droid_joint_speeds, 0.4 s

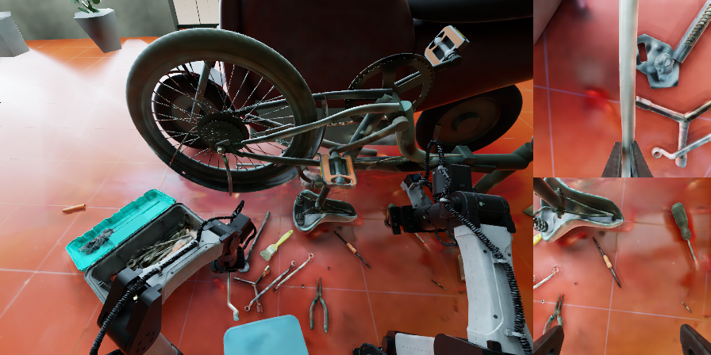R joints -12 77 98 -84 -6 -12, 277 -354 317, 48 0 -88, 2 -100 1, 94. L joints -35 95 71 -65 -8 -39, 258 160 106, 10 10 -99, 8 -99 -9, 8. Camera -79 33 887, 69 -1 -72, -4 -100 -2

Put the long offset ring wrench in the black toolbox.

[0.00, 0.00, 0.00, 0.00, 0.00, 0.00, 0.00, 0.00, -0.01, -0.01, 0.01, 0.00, 0.00, 1.00]
